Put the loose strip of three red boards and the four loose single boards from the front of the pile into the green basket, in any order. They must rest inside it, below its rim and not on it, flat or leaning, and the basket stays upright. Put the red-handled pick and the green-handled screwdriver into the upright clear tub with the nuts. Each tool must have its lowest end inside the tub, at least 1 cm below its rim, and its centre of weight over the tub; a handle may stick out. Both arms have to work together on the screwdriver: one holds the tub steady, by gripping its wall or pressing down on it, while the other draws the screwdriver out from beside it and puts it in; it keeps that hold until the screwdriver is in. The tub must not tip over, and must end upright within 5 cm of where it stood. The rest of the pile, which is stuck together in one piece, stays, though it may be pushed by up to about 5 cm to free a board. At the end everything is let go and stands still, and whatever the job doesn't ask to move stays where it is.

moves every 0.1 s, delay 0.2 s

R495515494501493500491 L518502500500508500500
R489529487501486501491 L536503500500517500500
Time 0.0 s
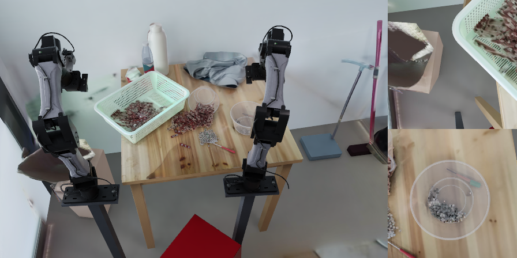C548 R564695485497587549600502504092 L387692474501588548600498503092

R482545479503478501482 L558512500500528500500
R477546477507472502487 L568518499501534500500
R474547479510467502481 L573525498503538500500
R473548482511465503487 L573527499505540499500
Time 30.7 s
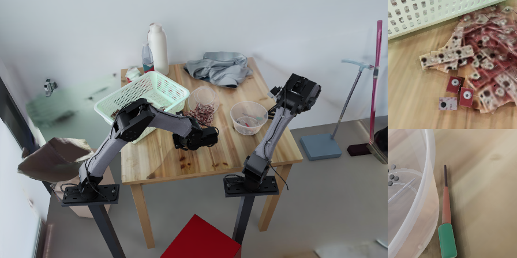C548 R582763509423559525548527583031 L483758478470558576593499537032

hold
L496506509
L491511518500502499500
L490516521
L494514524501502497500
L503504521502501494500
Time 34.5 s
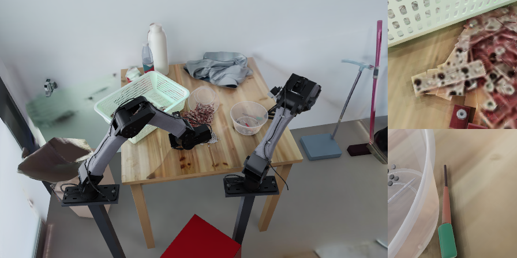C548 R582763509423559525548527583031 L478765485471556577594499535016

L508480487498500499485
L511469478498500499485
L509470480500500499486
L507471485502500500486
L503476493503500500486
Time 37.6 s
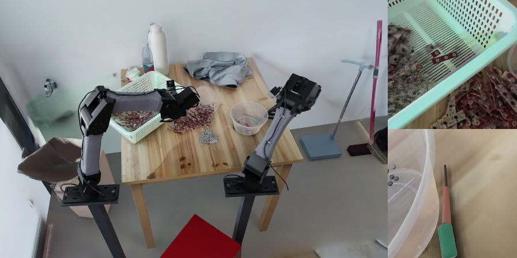C548 R582763509423559525548527583031 L474727492492562578599499512015

L493504569491540501490
L500511569493542498490
L506524570494544497490
L511553555493545498490
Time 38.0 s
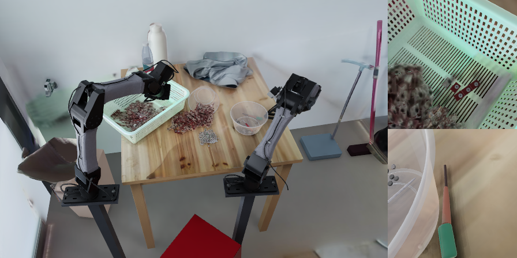C548 R582763509423559525548527583031 L462725513506572569599505487015

L514569542493544497490
L518576528495542496490
L521572524497539494490
L521555520501531492490
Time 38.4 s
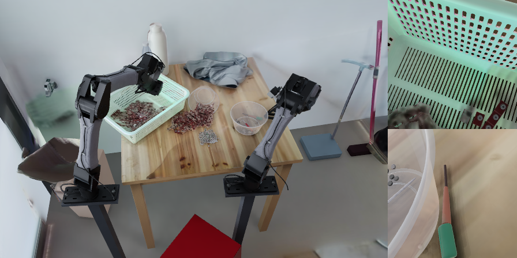C548 R582763509423559525548527583031 L456742529524580555590503456015

L521542517504523492490
L519520513506516491490
L518508512506512492490
L514505509505509492514
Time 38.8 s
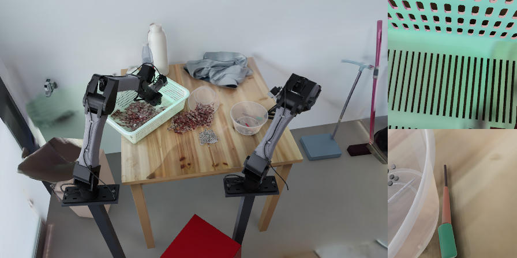C548 R582763509423559525548527583031 L457760532535584542578499437015

L512507507503507493510
L511508507503506493508
L510509506502506494500
L508509505502505495500
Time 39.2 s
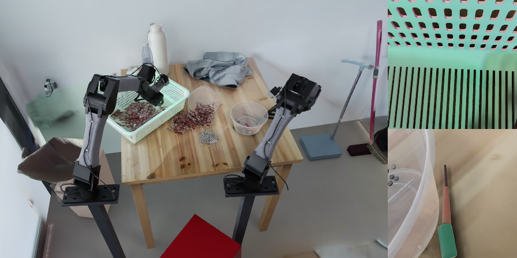C548 R582763509423559525548527583031 L459760533538582543575500434026

L505507503501504496500
L504502502501502497500
L502499500
hold
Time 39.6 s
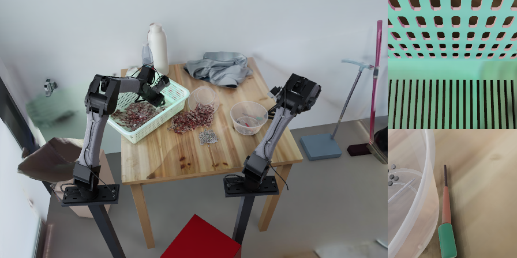C548 R582763509423559525548527583031 L461762534543579543572498431025

L500502498
L499503497
L498503497
L498503497
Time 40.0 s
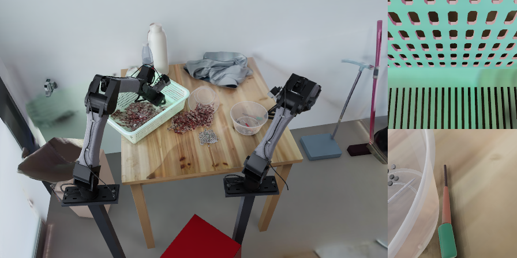C548 R582763509423559525548527583031 L462761535545578543571497430025

L499501498
hold
hold
hold
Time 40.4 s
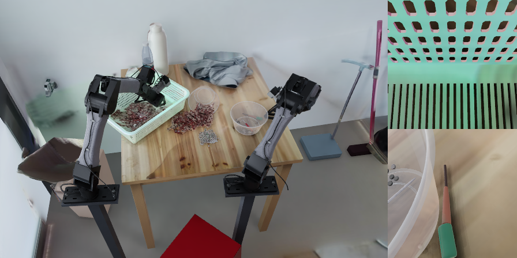C548 R582763509423559525548527583031 L462762534545579543571497430025

L501484497501495500500
L502468494502491500500
L504445488504484500500
L508418486507479499500
L516404476510473498500
L518407467512468497500
L516433452510463497514
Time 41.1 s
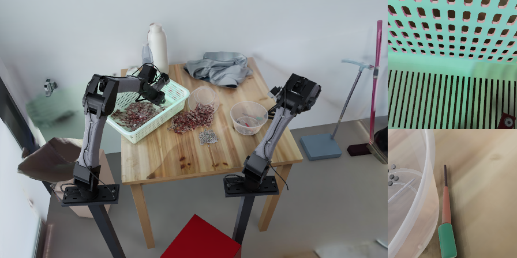C548 R582763509423559525548527583031 L463753531538578549580499440025

L513457444508459498514
L511476440508455498508
L510482439510453498500
L507487438512453497490
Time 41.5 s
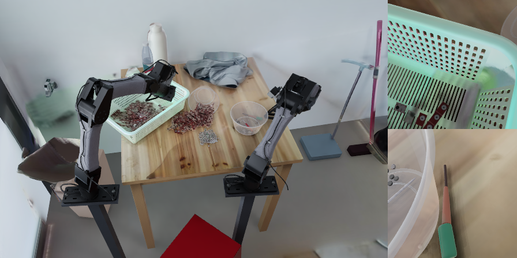C548 R582763509423559525548527583031 L474734516525572565593501462038

L504490438514453497490
L500506446514457498495
L500522455513462499500
L494543467510471502500
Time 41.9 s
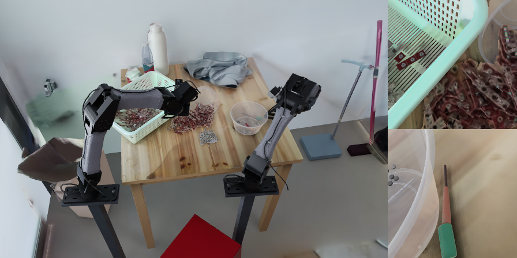C548 R582763509423559525548527583031 L484735494502568573600500497029

L490552475509479503500
L490543484509486502500
L491535489508491502500
L495518494508495501500
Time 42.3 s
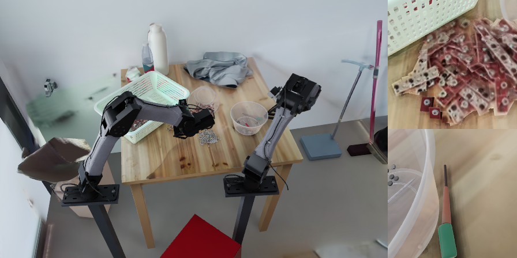C548 R582763509423559525548527583031 L487751482484565574598500521029

L498504499508497500500
L498495501507498501500
L497493501507498502500
L496493501506498503500
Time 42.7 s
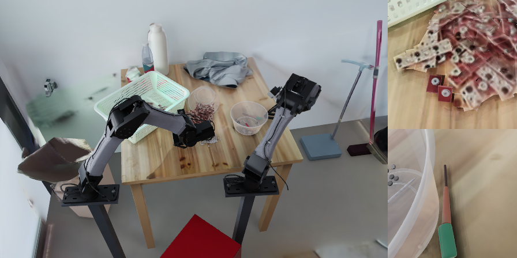C548 R582763509423559525548527583031 L485759480481564574597499525029

L496493500506498504500
L496495500505499504500
L496496499503500504500
L496498500501500503500
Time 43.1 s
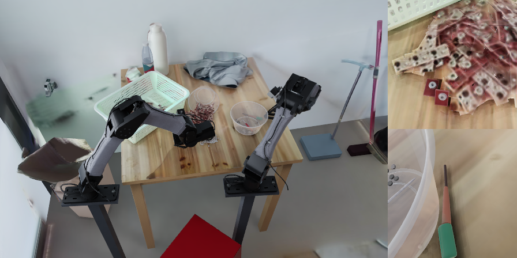C548 R582763509423559525548527583031 L486758480481562576596496527029

L496499500
L496500499
L497501500
L499501500
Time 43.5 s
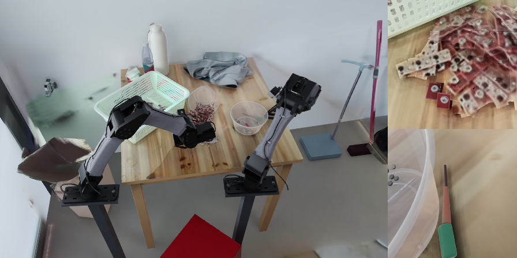C548 R582763509423559525548527583031 L485758480480559578596498527029

hold
hold
L496503510502503501500
L493506520505507501500
L492509526507509501500
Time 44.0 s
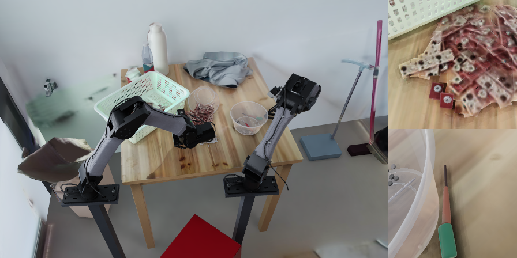C548 R582763509423559525548527583031 L485758480479559578596499526029

L495503534509510499500
L506493532510508495500
L512492525508506493500
L512491516505505493500
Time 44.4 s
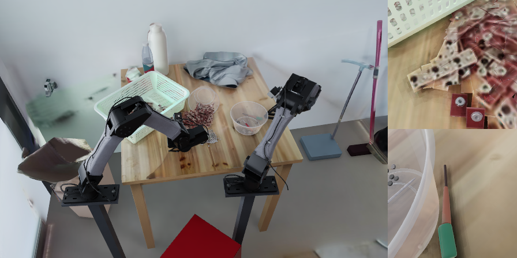C548 R582763509423559525548527583031 L479765485480556581598506520029

L510492511503503493500
L508492508502502494500
L507492508502502494500
L507492507502501494500
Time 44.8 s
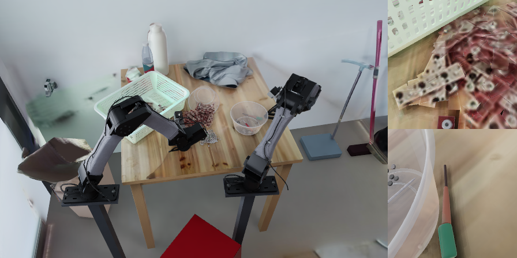C548 R582763509423559525548527583031 L480765488483553583598505517029

L506492507502501494500
L506492506501501494500
L505493505501501495500
L505493503501501496500
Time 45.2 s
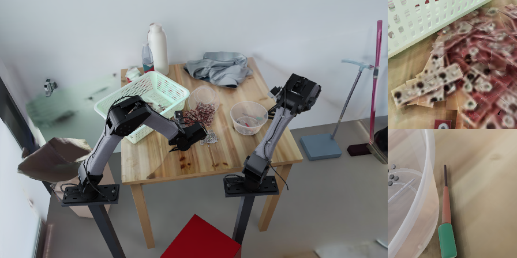C548 R582763509423559525548527583031 L480765489484552584599503516029

L505493501500501497500
L503493500
L501494499
L500497499
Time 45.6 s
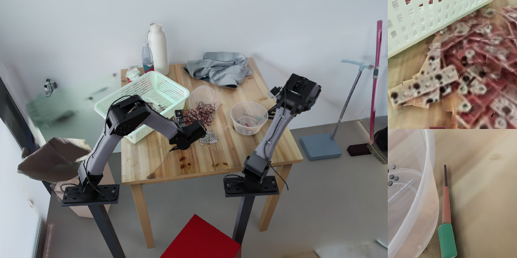C548 R582763509423559525548527583031 L481764490487553584599500515029

hold
L499501499
L499502499
L499502499
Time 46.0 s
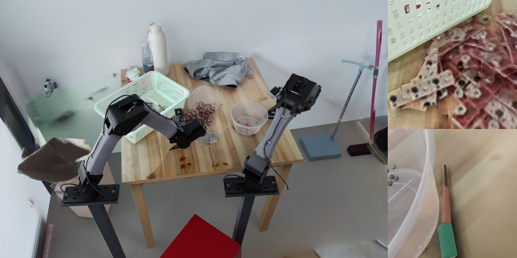C548 R582763509423559525548527583031 L482763490488553584599499515029

L499502499
L499501499
L499502499
hold
L501497490
L503492480
L504488474
L507483470
L504484479502498498500
L500487490503497498500
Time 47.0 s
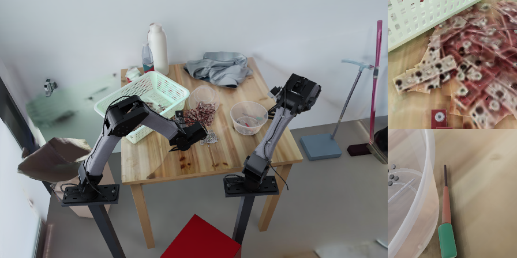C548 R582763509423559525548527583031 L483763485488554583599501514029

L498489499504497498500
L499489501504497498500
L500489501504498498500
L500489501504498499500
